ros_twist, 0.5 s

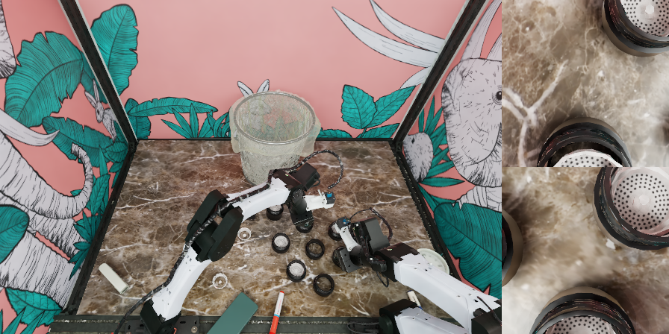R 213 -228 36, 41 16 -90, 36 -93 0, 53. L 333 -118 55, 6 -41 -91, -99 -15 1, 43. Camera -141 64 890, 64 0 -77, 1 -100 0

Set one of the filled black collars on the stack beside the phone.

right_twist: {linear: {x: 0.008, y: -0.040, z: 0.148}, angular: {x: 0.02, y: -0.05, z: -0.18}}
right_gripper: {position: 0.012}
left_twist: {linear: {x: -0.001, y: -0.001, z: -0.003}, angular: {x: 0.00, y: 0.00, z: 0.00}}
left_gripper: {position: 0.000}
